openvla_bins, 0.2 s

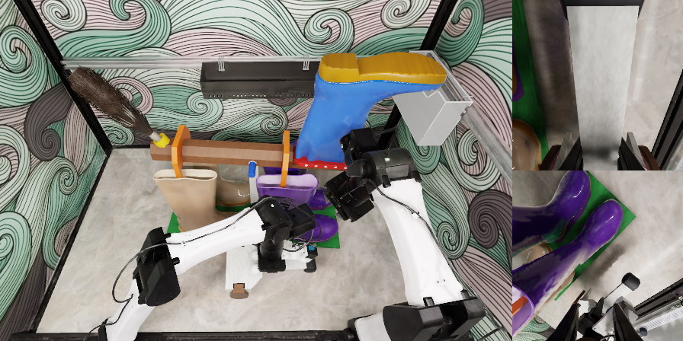R 193 89 717, -14 40 90, 55 79 -27, 33. L 38 254 793, 1 64 77, 3 77 -64, 30. Camera 888, -1 -64 -77

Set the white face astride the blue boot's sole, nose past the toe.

128 128 128 128 128 128 91 121 123 126 123 126 119 0
